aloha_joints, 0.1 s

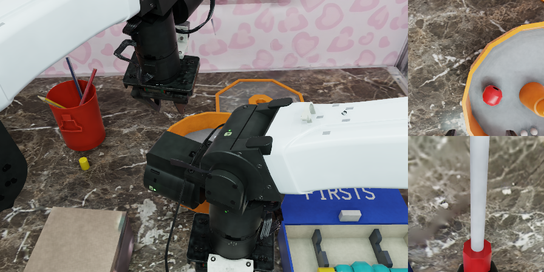R joints 60 102 74 -61 -1 -108, 155 -25 73, -1 2 -100, 20 98 2, 16. L joints -35 126 130 -80 -5 -19, 397 48 175, 25 -7 -97, -25 -97 0, 36. Camera -56 19 543, 71 -4 -70, -6 -100 0
[-0.606, 2.197, 2.267, -1.399, -0.086, -0.338, 0.38, 1.056, 1.779, 1.286, -1.073, -0.017, -1.887, 0.16]

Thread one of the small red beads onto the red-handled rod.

[-0.606, 2.197, 2.267, -1.399, -0.086, -0.338, 0.39, 0.985, 1.576, 1.142, -1.142, -0.164, -1.765, 0.00]
